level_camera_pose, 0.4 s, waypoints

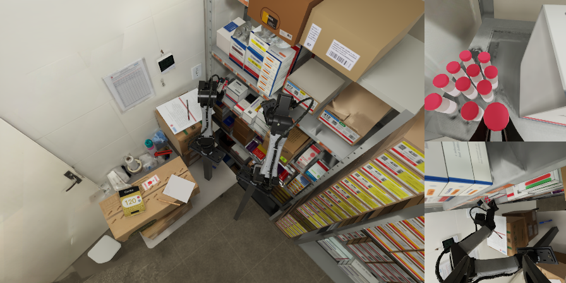R 248 976 645, -11 67 73, 34 72 -61, 60. L 64 1369 1044, 48 53 70, 82 3 -58, 14. Camera 1407, 0 90 44, 100 0 0
R562744411489567573534572439060 L516842511548553570582503442014

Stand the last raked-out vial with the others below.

R562744411488567573534572439060 L516843511548553570581503442009
